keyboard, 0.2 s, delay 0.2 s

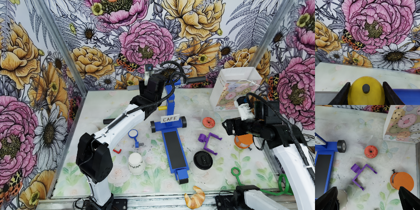R 343 597 394, -14 74 65, 98 1 21, 94. L -46 532 600, -19 26 95, 98 1 20, 51. Camera 860, 0 77 64, 100 0 0

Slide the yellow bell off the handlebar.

L> a7 s1 x13
